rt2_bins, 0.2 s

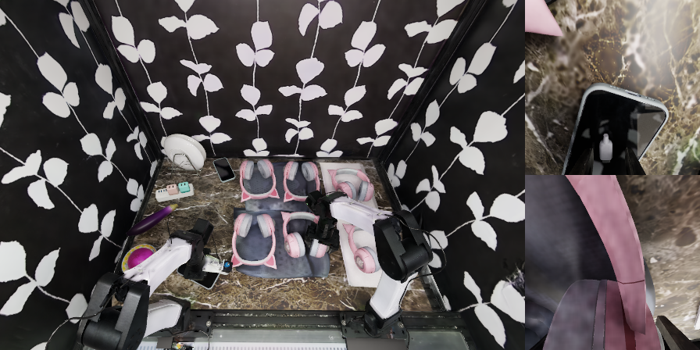R 246 -171 44, -18 0 -98, -33 -94 6, 70. L 158 261 32, -1 1 -100, -100 9 1, 30. Camera -109 58 897, 64 -1 -77, 0 -100 2

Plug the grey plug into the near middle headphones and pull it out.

0 128 128 128 128 128 128 59 129 128 128 128 128 128 172
